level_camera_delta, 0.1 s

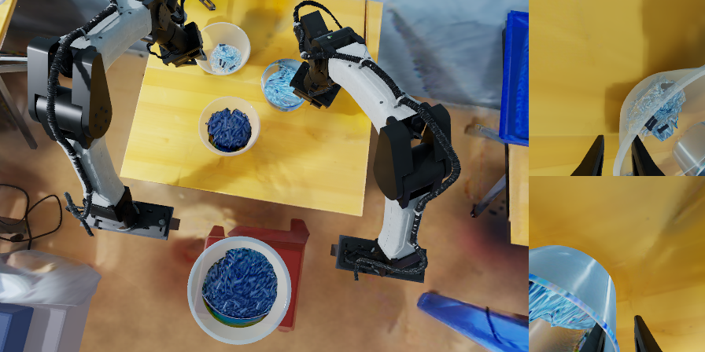R 122 805 336, -7 100 3, 86 8 -51, 26. L -150 810 442, 36 93 7, 89 -37 25, 26. Camera 849, 2 98 17, 100 -2 0

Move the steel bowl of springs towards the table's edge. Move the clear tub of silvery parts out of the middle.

R498500501501500500495 L499500502500500501494
